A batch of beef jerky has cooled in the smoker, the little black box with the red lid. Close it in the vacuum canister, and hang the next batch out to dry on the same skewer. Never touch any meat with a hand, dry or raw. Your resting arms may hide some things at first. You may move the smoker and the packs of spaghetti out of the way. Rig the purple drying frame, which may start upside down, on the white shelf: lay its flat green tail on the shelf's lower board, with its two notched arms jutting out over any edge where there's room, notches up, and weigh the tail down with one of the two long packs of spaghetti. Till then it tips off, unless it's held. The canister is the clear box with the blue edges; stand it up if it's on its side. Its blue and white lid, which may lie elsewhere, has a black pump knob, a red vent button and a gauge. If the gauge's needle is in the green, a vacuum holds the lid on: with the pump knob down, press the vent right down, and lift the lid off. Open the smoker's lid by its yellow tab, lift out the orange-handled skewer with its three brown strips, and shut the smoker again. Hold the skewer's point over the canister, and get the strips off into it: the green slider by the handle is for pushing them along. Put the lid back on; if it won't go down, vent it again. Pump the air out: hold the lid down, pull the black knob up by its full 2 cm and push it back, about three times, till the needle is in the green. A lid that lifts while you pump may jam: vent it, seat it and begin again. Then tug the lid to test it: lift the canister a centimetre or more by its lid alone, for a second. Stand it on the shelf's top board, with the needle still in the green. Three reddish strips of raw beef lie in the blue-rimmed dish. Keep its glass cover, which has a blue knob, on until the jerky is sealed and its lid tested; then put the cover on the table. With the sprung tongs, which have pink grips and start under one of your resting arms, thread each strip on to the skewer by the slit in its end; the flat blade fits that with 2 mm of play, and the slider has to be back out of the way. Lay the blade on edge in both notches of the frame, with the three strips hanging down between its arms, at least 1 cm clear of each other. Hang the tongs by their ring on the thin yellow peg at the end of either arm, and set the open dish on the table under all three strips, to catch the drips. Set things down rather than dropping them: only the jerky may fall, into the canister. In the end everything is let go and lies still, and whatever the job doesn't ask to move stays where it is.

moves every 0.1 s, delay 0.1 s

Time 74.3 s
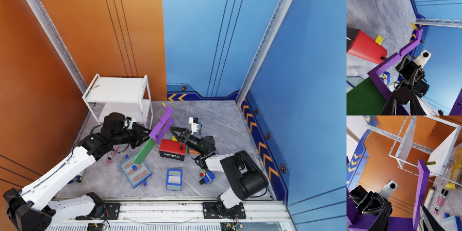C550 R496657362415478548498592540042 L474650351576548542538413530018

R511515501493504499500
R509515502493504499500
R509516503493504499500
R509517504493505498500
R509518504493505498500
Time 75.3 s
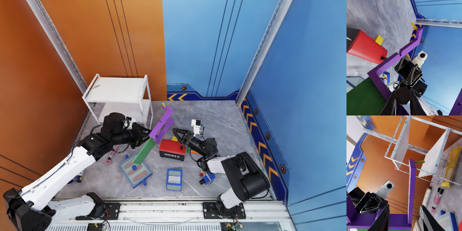C550 R499661362417481552501593536042 L474650351576549543538413530018

hold
hold
hold
hold
hold
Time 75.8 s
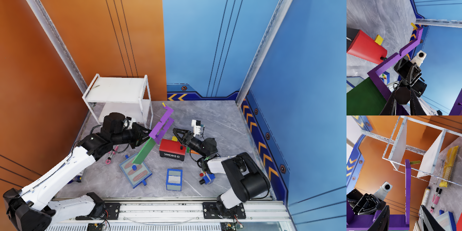C550 R499661363417482553501594534042 L474650351576548543538413530018

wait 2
R506500491 L504495501503501502490
R512500483 L507490502506503505490
R519500472 L512487506510504508490
R524499468 L517491510512506510490
R523500468 L518501513511506512490
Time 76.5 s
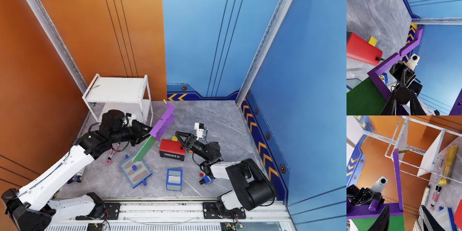C550 R503661357418481554502594535042 L476643351577546544541411522018

R519502472 L521511520512506515490
R515504476497497500500 L525514526514507517490
R509507486496497499500 L529517532516507517490
R503508494495497499500 L530520536517508517490
R499509500494498499500 L522519529514506514490
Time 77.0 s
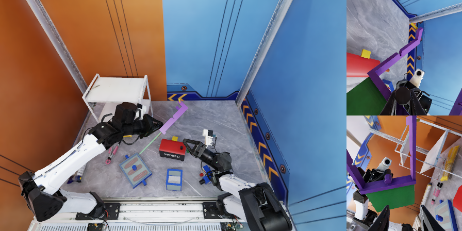C550 R511659347418479553501592539042 L486643359574551545555417503018

R499509501494498500500 L522519531515506512490
R499507501496499500500 L523518533516506511490
R499505501497499500500 L525517535517506510490
R500505501497499500500 L526520537517507510490
R500505501 L525523538517507510490
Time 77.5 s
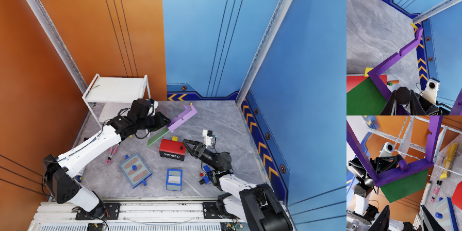C550 R511660346417480552501593537042 L494650369569555546567427487018

R500504501 L525524539517507510490
R500503501 L524525541518507509490
L522527541518507509490
L521527541518507509490
L516518530514505507490
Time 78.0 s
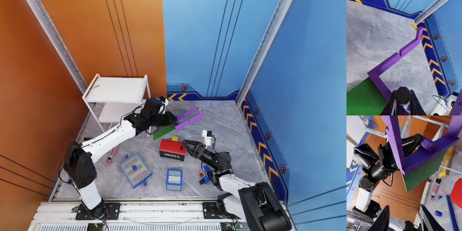C550 R511661347416482552501594534042 L502661381567557548573439470018

L514518530514504507490
L512521533515505507490
L514526539517505508490
L509524532513504507490
L505529532513503508490
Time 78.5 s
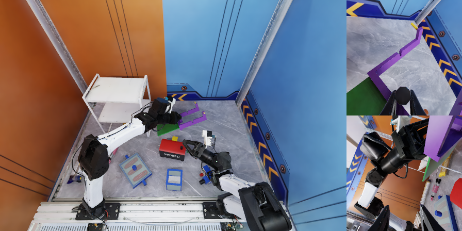C550 R511661347416482552501594534042 L508669391566556550575451456018

L503529533514504508490
L505529539517505508490
L502535541518506509490
L498539540518506511490
L497530531515504509490
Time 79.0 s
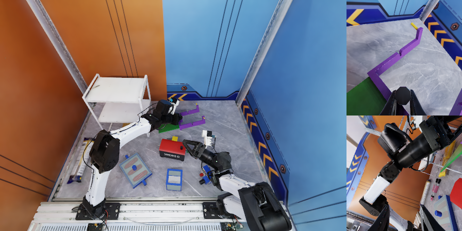C550 R511661347416482552501594534042 L510681401564556553576465445018

L494528529516505509490
L492527529517506509490
L488528529518506509490
L483534527517506509490
L482534521515506509490
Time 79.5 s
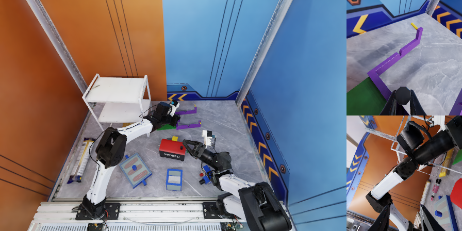C550 R511661347416482552501594534042 L506692410561555557575483436018

L482533514513505508490
L486532508509505507490
L490531504507505505490
L493530502505504504490
L494532501504503503490
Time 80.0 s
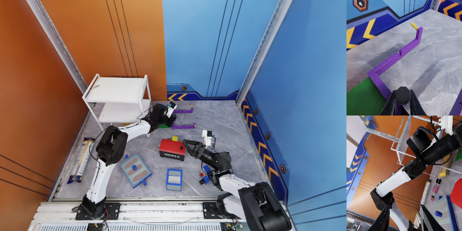C550 R511661347417482552501594534042 L501697415560552561572497431018

L495533501502502502490
L496534500
L496533500
L495531500
L495530500
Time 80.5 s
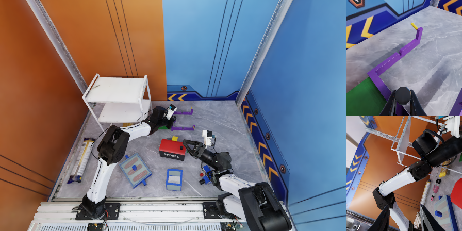C550 R511661347417482552501594534042 L501702415561551561571500430018

L495527499
L495527499
L495527499
L494526499
L494525498
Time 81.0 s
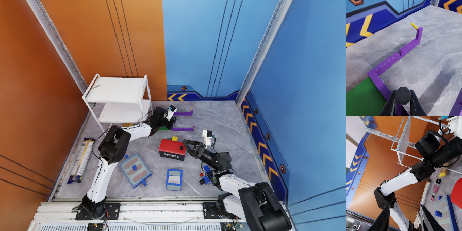C550 R511661347417482552501594534042 L501704416561550561571500429018

L494524498
L494523498
L494523498
L494523498
L495522498
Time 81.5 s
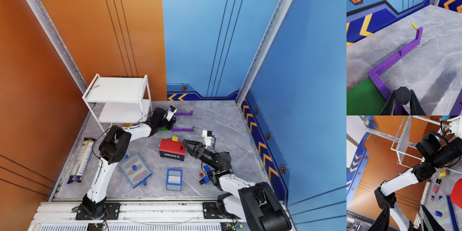C550 R511661347417482552501594534042 L501705415561550561571500429018

L496515499
L499504500
hold
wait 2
R500496503501501498500 L500501500499500500536
R501493505502502496500 L500501500499500500536
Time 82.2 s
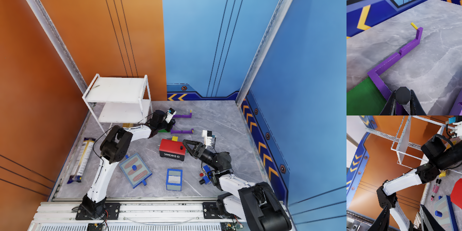C550 R511661347417482552501594534042 L500710415561551561571501429021

R501486511504504492500 L498495492499499501528
R501478517507505489500 L495494482497499502500
R501476522508506486500 L492487470496499502500
R501483525506507484500 L492473463498499502500
R501492522503506485500 L493462467
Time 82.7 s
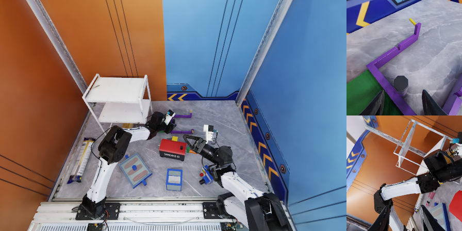C550 R511655351418485555512590543042 L497710411561552560570500429052

R501495526504506482505 L496458469501499498500
R501495530507507479505 L494464470
R500497535509507476505 L490475472498498498500
R500504537509506475500 L489481475498498499500
R500514538508505474500 L490482476498498498500
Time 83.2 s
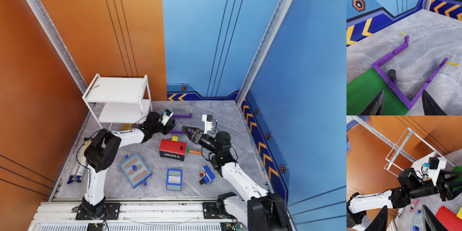C550 R511651361420497560534580550047 L495696401563548561570500428052

R500518537508504474500 L491481477498498498500
R499521537509503474500 L490477474498498497500
R498523537510501474500 L489474472499498497500
R498523534510500476500 L485471468499498496506
R497523531509499478500 L482470467499498496506
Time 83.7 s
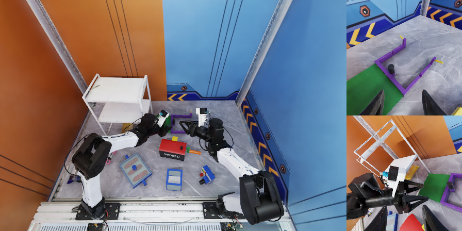C550 R511661376425516564558561554048 L491688393564544563570498429053

R498519527509499480500 L480472467499498496500
R497520527509498481500 L477475467498498497500
R496522528509497481500 L474479467498497497500
R495523527508496483500 L474483468497497498500
R494526526507496483500 L470488469496497499508
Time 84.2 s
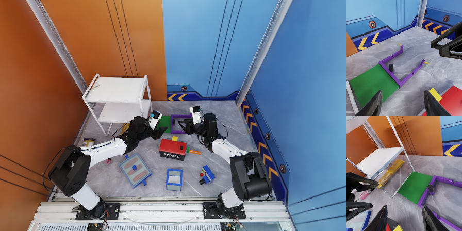C550 R510673387429529564570540559048 L484675382566537565571496430058

R493526525507496484500 L466493471495496499508
R493526526507495484500 L461498470493495500500
R493523523506495486500 L459504471492495501500
R494518519505496489500 L458508473492495502500
R494515516505496490500 L456513474491494503500
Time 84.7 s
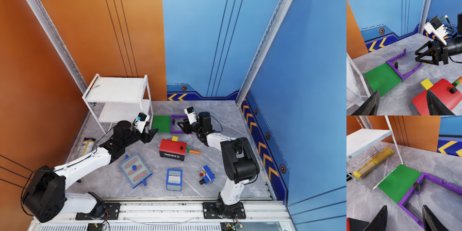C550 R510687396433539563573522564048 L470665372565530570574495433065

R493506511503497494500 L470518479491496504500
R493505510503497495500 L470521480490496504509
R492504509502497496500 L467525481490496504509
R491507511502497495500 L457527480490494505505
R492505509501497497500 L468524482491496504500
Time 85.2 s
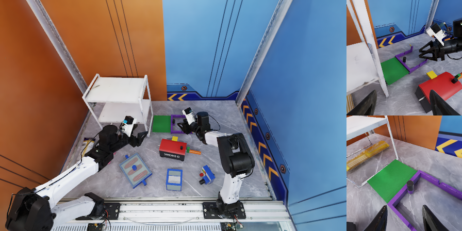C550 R510693400435542563574514566048 L456664367559531575579493440074

R491506508501497497500 L470524483491497505500
R491505507501497497500 L468529483490497505500
R491507509501497496500 L459533482489495506500
R491504507501497497500 L470529483490497505500
R491505507501497497500 L472529482490498505509
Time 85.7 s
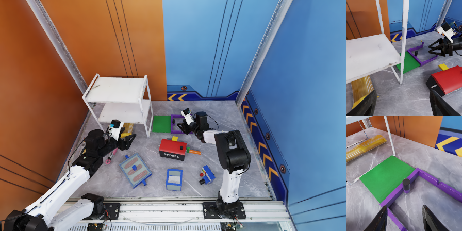C550 R510697403436544563573509568048 L441666364551532580585494448074

R491506507501497497500 L470532482489498505509
R490508509501496497500 L462536481489496505505
R490506507500497498500 L473532483489498504500
R490503506500497498500 L476532482489499503500
R491501505501497498500 L474533482489498503500
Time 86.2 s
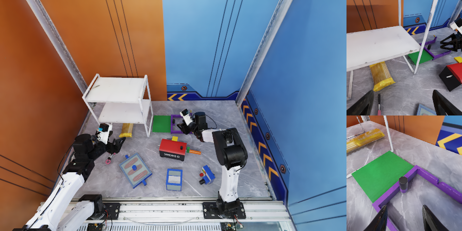C550 R509702405437547562572505569048 L426670362543536583589497455082

R490501506501497498500 L466536480488496503500
R491503504 L476532481489498502500
R491501503 L479532480489499501508
R491498502 L477533479489499501508
R491496502 L470535478488497501505
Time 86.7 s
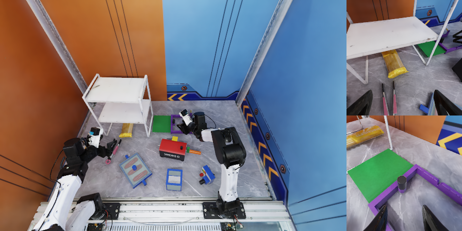C550 R509703406437547562571502570048 L412675359534540585593499463088

R491496502 L480531481489498500500
R491496502 L483532479488500499500
R493497501 L481534478488499498500
R496501499 L473536476487497497500
R499503498 L484532479488499496500
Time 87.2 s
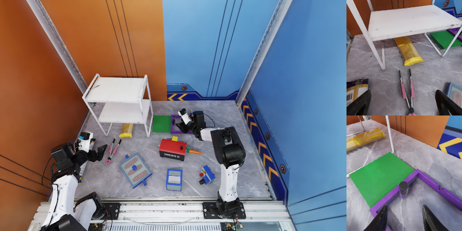C550 R507701407437546562570501571048 L397680355523544587596502474090

R500503498 L488531477489500496500
L487529475490499496500
L480531473490497496500
L488528477490498494500
L492528476490499494500
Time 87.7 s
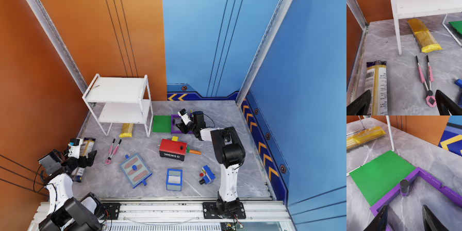C550 R507703407437548561570502571048 L383687348512550586599504484090

L491526474491499494500
L485528471491497494500
L492523476493498493500
L496521476494499493500
L495520474495498494500
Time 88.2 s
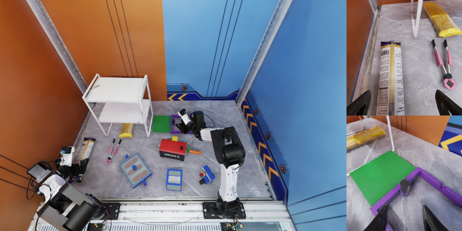C550 R507702406436548561570502571048 L372695340503556583600505493090

L493523471494497493500
L498523473495498492500
L505521477496500492500
L508518481497500492500
L513514486498501491500
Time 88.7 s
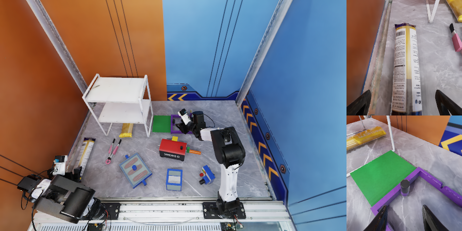C550 R507702406436548561570503571048 L362702330493560580600508502090

L517514489499502490500
L519514490499502489500
L520514490499501488500
L522514492500501487500
L523514493500501486500
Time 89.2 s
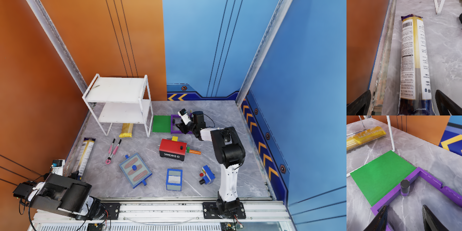C550 R507702406436548561570503571048 L359704326489561578599512504090

L524515493500501486500
L523514493500501486500
L524512495500501487500
L525511497501502486500
L526509499501502486500
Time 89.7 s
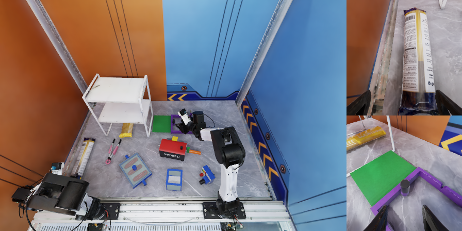C550 R507702406436548561570503571048 L358707323488562578599512506090

L526508500501502486500
L526507501501502486500
L526507501501502486500
L525507501501502487500
L521506500501501488500
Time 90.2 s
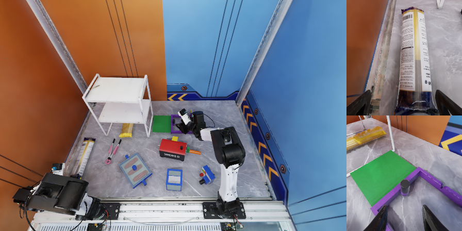C550 R507702406436548561570503571048 L360707323490562578599509505090

L516504500500501491500
L511502499500501493500
L507501500500501496500
L503501499
hold
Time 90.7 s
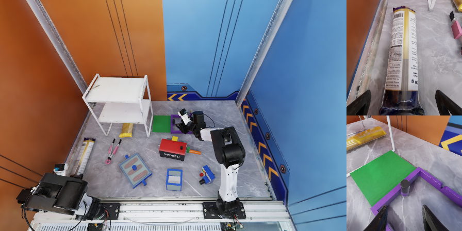C550 R507702406436548561570503571048 L364709323497562579600500504090

hold
L498499500
L497499500
L497499500
L497499500
L498499500
L498498500
L498498500
R496503504 L497502505
R493505507 L497505510
R487510513 L496511516500501501500
R483513518500501500500 L497515519
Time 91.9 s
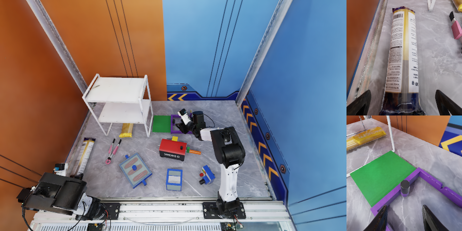C550 R506703407436547561570503571048 L364709325498561579600501502090

R483513519 L497517517499500499500
R487511517 L495515514
R491507516 L493513511498498501500
R492505515501503500500 L495512509498497502500
R493505513 L496513507498497501500
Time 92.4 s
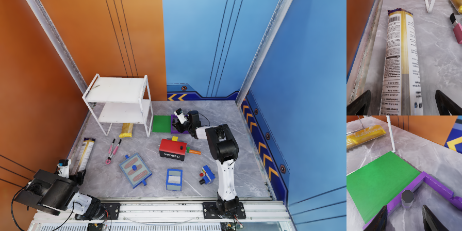C550 R501707411436547560569504572048 L364713331502560580600499499090

R493506512 L497512505497497501500
R493506512 L496512505497497501500
R493506512 L497512505497497502500
R494506511 L497512504497497501500
R496505509 L498510501497497501500
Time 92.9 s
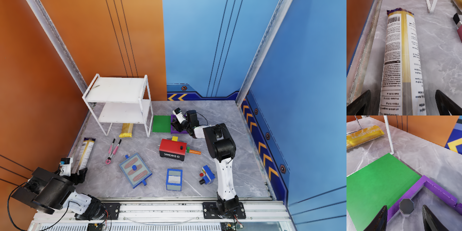C550 R499708414436547560570504571048 L364715335502559581600499498090

R497504507 L497507499497497502500
R498503506 L497506498497497502500
R498503506 L498507498496497501500
R498503506 L499507498496497501500
R498503506 L499506498497498501500
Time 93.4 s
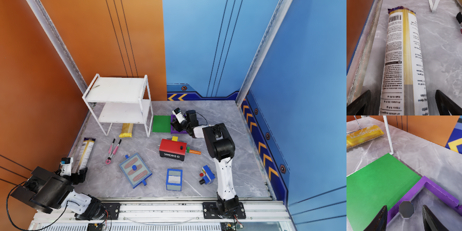C550 R498709414436547561570504571048 L363716335501560580600499500090

R498503505 L499503498
R499502503 L498501499
hold
hold
hold
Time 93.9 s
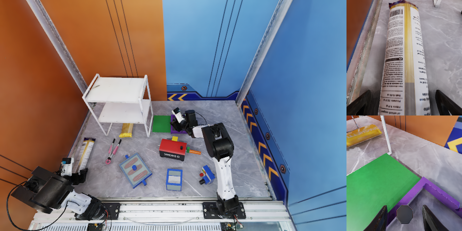C550 R498710416437547562571503570048 L363718335499562579600500501090

hold
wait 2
R500500500500500500460 L501500500500500500460
R500500500500500500460 L501499500500500500460
R500495499500500500471 L501495500500500500460
R500491499500500500484 L500490500500500500460
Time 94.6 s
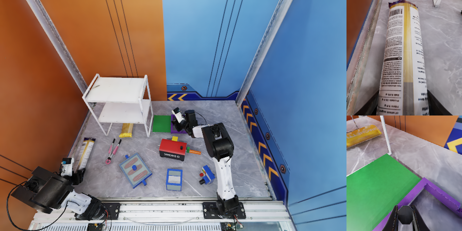C550 R498709416437547562571503570018 L363718335499562579600500501059

R501482499500500500483 L500482500500500500460
R501474499500500500483 L499474501501500500460
R500470499 L498472503502501500460
R501466498 L495470505503501501490
R501467498 L493473508505502502490
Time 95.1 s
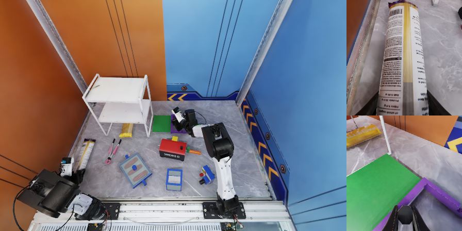C550 R498709416437549561571504570018 L365715332499566575600497503058

R500468499 L492476509506502503490
R500468500503499501490 L491478510507502504490
R500468500504499501490 L491478511508502505490
R500469500504499501490 L491478511508502505490
R500469500504499501490 L491479511508503505490
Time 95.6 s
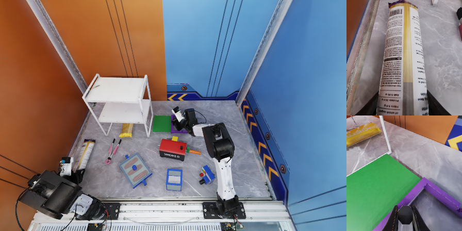C550 R498709415438551560571505570018 L365714332500567574600496504058

R499470501505499502490 L491479511508503505490
R499471503506499502490 L492481510507503505490
R498476505507499502490 L496485508507503503490
R498484504505499502490 L500490507506503501490
R498492503504499501490 L502494505505502500490
